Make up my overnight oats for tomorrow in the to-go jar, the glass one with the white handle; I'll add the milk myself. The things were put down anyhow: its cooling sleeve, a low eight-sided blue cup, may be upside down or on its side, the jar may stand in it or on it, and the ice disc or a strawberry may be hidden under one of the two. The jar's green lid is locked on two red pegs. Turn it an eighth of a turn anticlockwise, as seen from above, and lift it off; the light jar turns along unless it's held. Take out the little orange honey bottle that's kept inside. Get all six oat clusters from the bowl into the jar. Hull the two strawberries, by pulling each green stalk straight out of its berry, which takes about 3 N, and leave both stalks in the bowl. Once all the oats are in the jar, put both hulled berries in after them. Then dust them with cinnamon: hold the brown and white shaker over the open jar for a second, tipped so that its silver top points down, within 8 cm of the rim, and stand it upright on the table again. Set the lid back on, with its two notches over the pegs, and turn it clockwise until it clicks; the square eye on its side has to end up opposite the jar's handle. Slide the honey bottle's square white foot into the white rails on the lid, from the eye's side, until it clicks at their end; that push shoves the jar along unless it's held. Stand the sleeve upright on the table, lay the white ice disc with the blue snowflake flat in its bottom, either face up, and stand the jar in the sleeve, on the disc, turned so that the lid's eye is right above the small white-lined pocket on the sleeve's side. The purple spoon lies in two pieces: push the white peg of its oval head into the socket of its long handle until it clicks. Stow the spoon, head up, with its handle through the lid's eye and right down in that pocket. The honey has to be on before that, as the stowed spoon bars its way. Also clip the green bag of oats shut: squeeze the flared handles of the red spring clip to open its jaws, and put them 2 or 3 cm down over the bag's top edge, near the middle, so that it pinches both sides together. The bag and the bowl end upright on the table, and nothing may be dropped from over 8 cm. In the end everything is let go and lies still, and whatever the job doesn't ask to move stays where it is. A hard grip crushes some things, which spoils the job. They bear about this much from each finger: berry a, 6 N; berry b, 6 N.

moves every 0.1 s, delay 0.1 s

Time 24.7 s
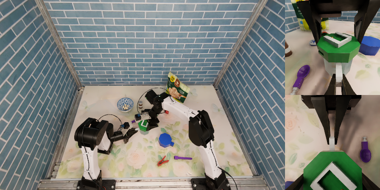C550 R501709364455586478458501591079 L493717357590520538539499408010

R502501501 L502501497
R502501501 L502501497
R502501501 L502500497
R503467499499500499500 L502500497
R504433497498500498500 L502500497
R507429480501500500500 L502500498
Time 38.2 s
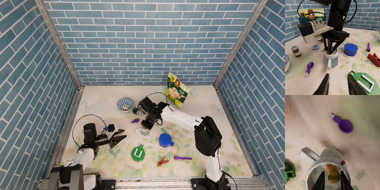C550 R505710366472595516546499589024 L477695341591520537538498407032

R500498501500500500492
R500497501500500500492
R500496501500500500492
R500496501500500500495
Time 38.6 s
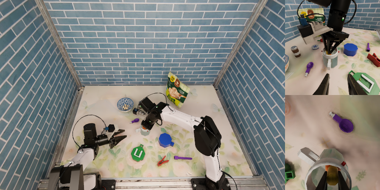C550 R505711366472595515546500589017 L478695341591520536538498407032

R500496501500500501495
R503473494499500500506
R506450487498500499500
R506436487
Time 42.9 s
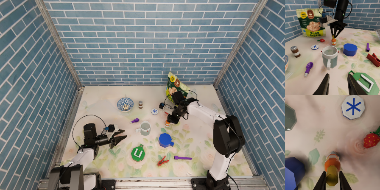C550 R544712376471595515548501588027 L478695341591520536537498407032

R499495498
R499495498
R499495498
R500467495
R500438491499498499500
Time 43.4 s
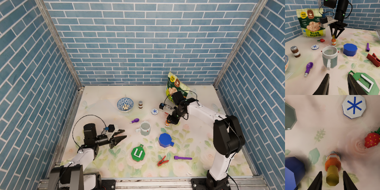C550 R544712376471595514548501588034 L478695341591520536537498407032

R494434475501497500536
R490441459504496501536
R493486434501496500540
R496524427498497499523
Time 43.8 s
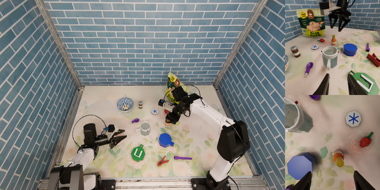C550 R540697369469594516543499590073 L478695341591520536537498407032

R500546434498499498513
R499547448501501499500
R496521477505503502500
R494500500508504504500
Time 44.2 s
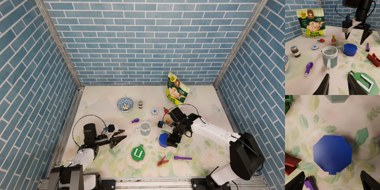C550 R542714342473596505538506593091 L478695341591520536537498407032

R493487516509504505500
R496487514507504503500
R500489510505503502500
R501489508504503501500
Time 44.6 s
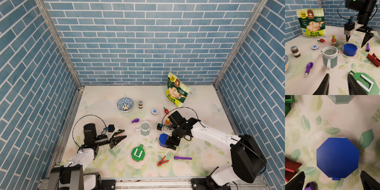C550 R540714343471595509538503592091 L478695341591520536537498407032

R501489507504503501500
R501490506504503501500
R501490507504503501500
R502490507504503501500
R502490507504502501500
R502490506504502501500
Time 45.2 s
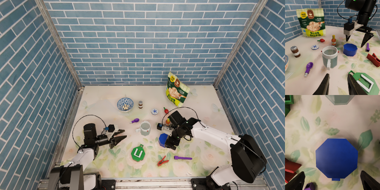C550 R539714343470595510539503592091 L478695341591520536537498407032

R502490506504502501500
R501490506504502501500
R502490506504502501500
R502490505504502501500
R502490505504502500500
R502490505504502500500
R502491505503502500500
R502491505503502501500
R502491505503502501500
R502490505503502501500
R501491505503502501500
R501491505503502501500
R501491505503502501500
R498497508503503501500
R495504511504503501500
R495504510503503501500
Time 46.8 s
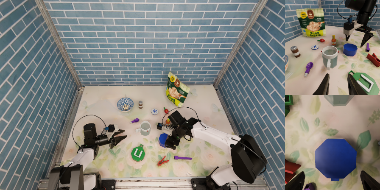C550 R539714344470595511540502592091 L478695341591520536537498407032

R498505506
R498512503
R497516503
R496519503
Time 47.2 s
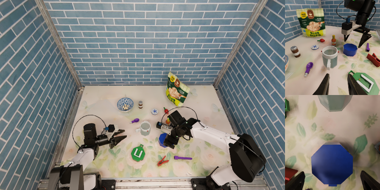C550 R538715346469594513541501591091 L478695341591520536537498407032

R497514503
R497511503
R497509503
R497511502
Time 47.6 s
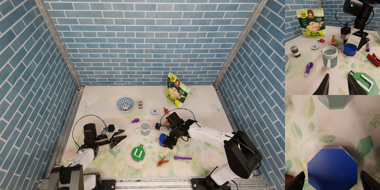C550 R537719346469594513541501591091 L478695341591520536537498407032

R498512501
R498512502
R499512502
R499509502
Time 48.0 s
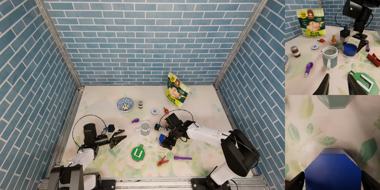C550 R536722346469594513541501591091 L478695341591520536537498407032

R500506501
R500503501
R501503500
R501503500
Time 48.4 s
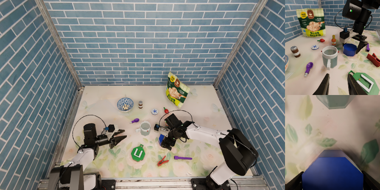C550 R536723347469594513541501591091 L478695341591520536537498407032

R501503500
R501503500
R501503500
R501503500
R501503500
R501502500
hold
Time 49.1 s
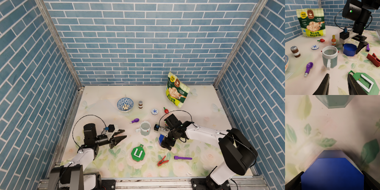C550 R536724347470594514542500591091 L478695341591520536537498407032

hold
hold
R500500500500500500495
R500500499500499500495
R500500499500499500490
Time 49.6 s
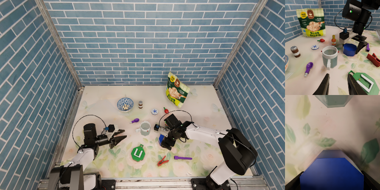C550 R536724347470594514542500591088 L478695341591520536537498407032

R500500500500499500490
R500500500500499500490
R500500500500499500490
R500500499500499500490
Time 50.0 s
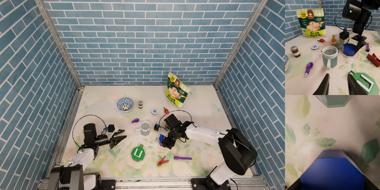C550 R536724347470594514542500591076 L478695341591520536537498407032

R500500500500499500495
R500500500500500500495
R503472496498499498495
R505443493497499497505
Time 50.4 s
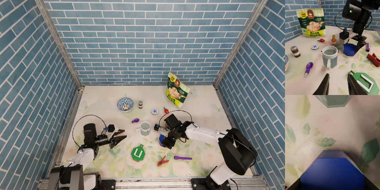C550 R536724347470595514542500591076 L478695341591520536537498407032

R501421499499499500500
R495409506503499504500
R495429508510491513500 L509494504487501497500
R496452507515484520500 L519487509473502494500
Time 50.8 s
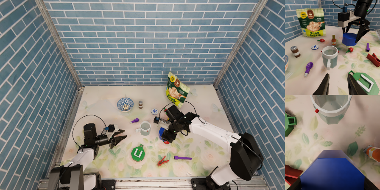C550 R533703350468593517541498591076 L478695341591520536537497407033

R499469507521478524500 L527480514462502492500
R496470514528475526500 L529477519456501492500
R490464519535472527500 L529483517452499493500
R487458521541471526500 L529489516449498494500
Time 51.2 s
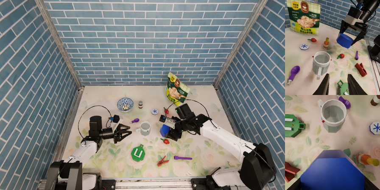C550 R535697351449583523529492595076 L487688344595522524530467411033

R488456520545471524500 L530492514448498496500
R490454518549472522500 L531492515448498498500
R493453515551473519500 L532491514449497500500
R496452512553475517500 L533492513449497501500
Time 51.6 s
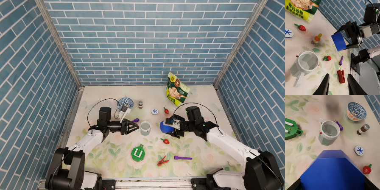C550 R535692356428561533512465593076 L497684347596525510526428436033

R498451509555476514500 L534493511448497503505
R500451506556477512500 L534494511448497505505
R502452502557478509500 L535494510449496507500
R503453499558479507500 L535495508449496509500
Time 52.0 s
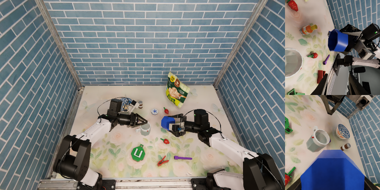C550 R536685358415537538502431572076 L508680350596528497526407476037

R505458496558481505500 L536496506450496510500
R506463494556483502500 L536496507451496512500
R507475493555485500500 L537507505451495514500
R508483491555486498500 L537518504451495516500
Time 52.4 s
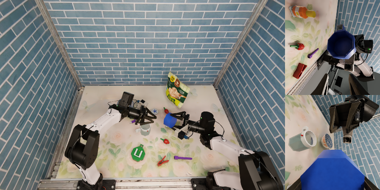C550 R538678356408516537497406534076 L520677352594530484533408519037

R506487492542489499500 L524520501463496513500
R503484493531493499500 L511516500476496509500
R501478495522495500500 L502507501488496506500
R501481496515497500500 L501501502495497503500
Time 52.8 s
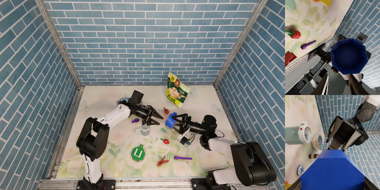C550 R539679354405506532495400503076 L528681352591533475541423548037

R502486497510498500500 L500501503497498502500
R502488498508499500500 L500500503
R502488499508499501500 L500500503
R502488499508500501500 L501500502
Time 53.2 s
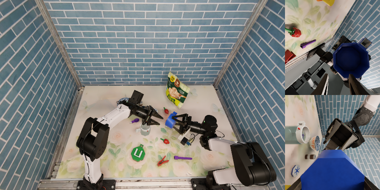C550 R539677353405504530495400498076 L528681352591533475541424551037

R502489499507500501500 L501500502
R502491499505500500500 L500500503
R502492499504500500500 L500500503
R502492499504500500500 L500500503
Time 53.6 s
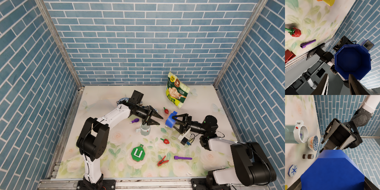C550 R539676353405503530495400495076 L528681352591533475541425551037

R502493499504500500500 L501500502
R502493499504500500500 L501500502
R502492499504500500500 L501500502
R502493499504500500500 L500500503
R502493499504500500500 L500500503
R502492499504500500500 L500500503
R502493499504500500500 L501500502
R502493499504500500500 L501500502
R502493499504500500500 L501500502
R502492499504500500500 L500500503
R502492499504500500500 L500500503
R502493500504500500500 L500500503
R502493500503500500500 L501500502
R502494500503500500500 L501500502
R501497500502500500500 L504505501499498502500
R500500500500500500500 L508509500498497503500
L507509500498498502500
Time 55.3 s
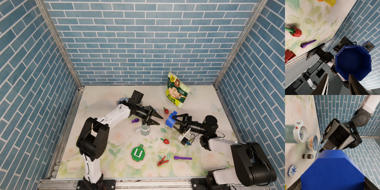C550 R539676353405503530495400495076 L528682352591534476542426552037

L505508499
L510509498
L514510497
L517512496
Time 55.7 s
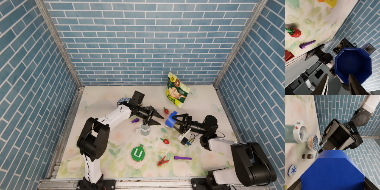C550 R539676353405503530495400495076 L530682352591534477542427554037

L513511498
L511512500
L509513501
L510513500
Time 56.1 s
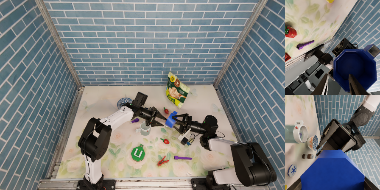C550 R539676353405503530495400495076 L534683351591534476542426553037

L511513498
L511513498
L511513499
L508513500
